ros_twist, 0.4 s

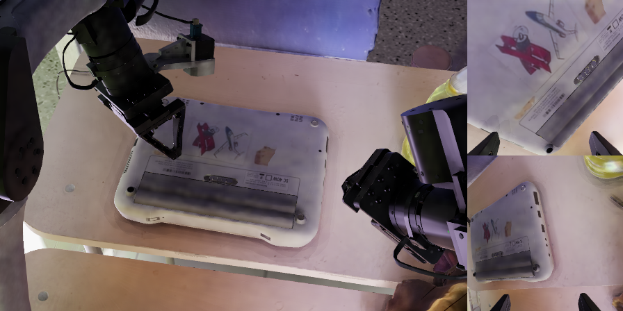R 270 -76 129, 53 37 -76, -20 -82 -54, 60. L 347 191 83, -14 -33 -93, -66 -67 34, 80. Camera -116 -1 706, 58 12 -80, 19 -98 -1

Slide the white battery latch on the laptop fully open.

right_twist: {linear: {x: 0.000, y: 0.000, z: 0.001}, angular: {x: -0.01, y: 0.02, z: 0.00}}
right_gripper: {position: 0.060}
left_twist: {linear: {x: -0.058, y: -0.071, z: -0.005}, angular: {x: 0.20, y: -0.21, z: -0.63}}
left_gripper: {position: 0.073}
